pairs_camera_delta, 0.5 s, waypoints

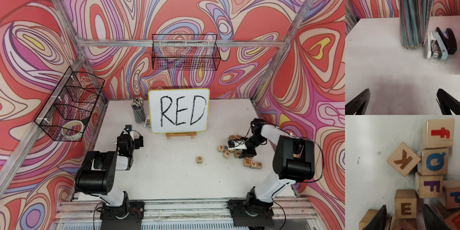R 387 219 913, -26 63 74, 1 -76 65, 52. L -243 129 955, -8 -39 92, 100 -2 8, 94. Camera 882, 0 -64 -77

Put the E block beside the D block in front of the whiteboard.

R: position x=+0 y=+12 z=+18 rotation rx=+0.6 ry=-0.7 rz=-0.9 grip=-37 | L: position x=+0 y=+0 z=+0
